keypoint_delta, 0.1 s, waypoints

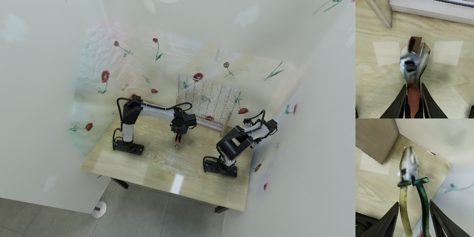R 437 892 473, -3 95 31, 99 -2 15, 56. L 17 910 546, 5 97 25, 97 1 -23, 26. Camera 989, 0 81 58, 100 0 0

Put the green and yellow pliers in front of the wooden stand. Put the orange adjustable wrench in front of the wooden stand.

R479489483540501503459503490 L533525492462501510512500496
